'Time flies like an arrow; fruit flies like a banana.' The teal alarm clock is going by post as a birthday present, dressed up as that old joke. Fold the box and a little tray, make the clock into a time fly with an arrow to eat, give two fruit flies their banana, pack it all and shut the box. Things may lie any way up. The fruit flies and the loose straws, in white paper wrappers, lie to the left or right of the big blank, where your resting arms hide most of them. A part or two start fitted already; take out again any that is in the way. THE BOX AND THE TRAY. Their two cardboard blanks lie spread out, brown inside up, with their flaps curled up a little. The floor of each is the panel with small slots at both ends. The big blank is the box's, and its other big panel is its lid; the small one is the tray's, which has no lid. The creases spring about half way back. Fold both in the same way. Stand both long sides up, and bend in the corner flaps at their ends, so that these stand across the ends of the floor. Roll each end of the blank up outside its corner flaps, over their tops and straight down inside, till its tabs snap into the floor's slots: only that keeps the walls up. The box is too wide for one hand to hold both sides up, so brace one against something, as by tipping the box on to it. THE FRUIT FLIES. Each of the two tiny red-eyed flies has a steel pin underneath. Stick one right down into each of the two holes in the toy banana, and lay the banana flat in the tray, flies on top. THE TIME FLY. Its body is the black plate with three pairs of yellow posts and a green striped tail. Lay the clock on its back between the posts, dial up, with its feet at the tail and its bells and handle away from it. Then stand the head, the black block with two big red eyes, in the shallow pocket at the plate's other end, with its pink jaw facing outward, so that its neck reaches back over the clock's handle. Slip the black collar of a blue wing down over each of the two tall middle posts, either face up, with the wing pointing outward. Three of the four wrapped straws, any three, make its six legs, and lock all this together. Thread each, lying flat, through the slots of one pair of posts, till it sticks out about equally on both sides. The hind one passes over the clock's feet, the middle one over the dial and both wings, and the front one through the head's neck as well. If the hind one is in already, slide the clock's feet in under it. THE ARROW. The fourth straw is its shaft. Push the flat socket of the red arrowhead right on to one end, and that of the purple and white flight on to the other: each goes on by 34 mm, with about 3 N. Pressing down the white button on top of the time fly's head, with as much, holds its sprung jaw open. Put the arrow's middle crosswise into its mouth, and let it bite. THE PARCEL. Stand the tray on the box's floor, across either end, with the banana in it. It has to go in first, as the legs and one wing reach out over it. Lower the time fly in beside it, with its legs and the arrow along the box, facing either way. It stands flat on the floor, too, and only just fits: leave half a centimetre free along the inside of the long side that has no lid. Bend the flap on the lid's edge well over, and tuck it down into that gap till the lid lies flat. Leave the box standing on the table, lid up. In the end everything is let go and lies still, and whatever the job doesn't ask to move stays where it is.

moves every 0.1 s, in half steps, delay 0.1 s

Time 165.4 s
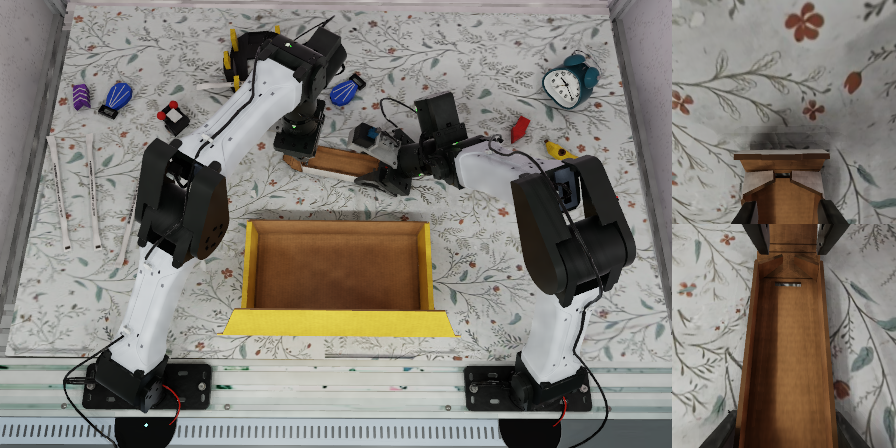C572 R512717349425564516521500598051 L486709355500600500523500597032

L476454502513528488500
L473468503520538482495
L478464524529542475495
L483462540535544469494
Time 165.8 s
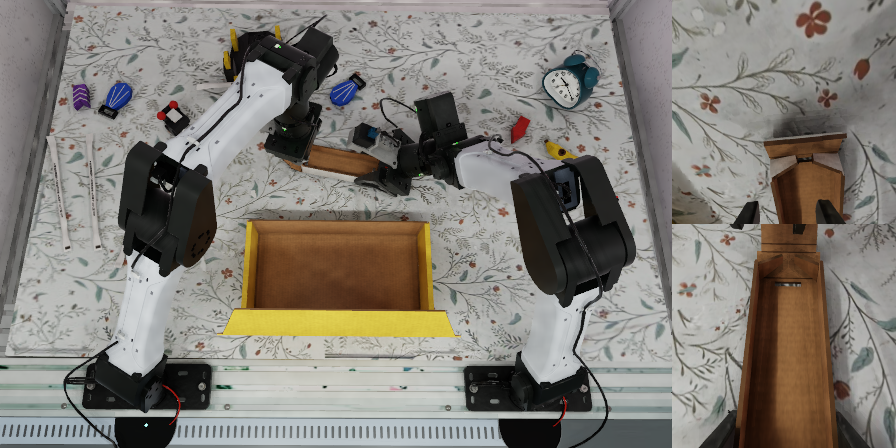C572 R512717349425564516521500598051 L484707351505600500535499594029

L489464547538546467500
L491468541538546467495
L491468540538548467500
L493464540540548468500
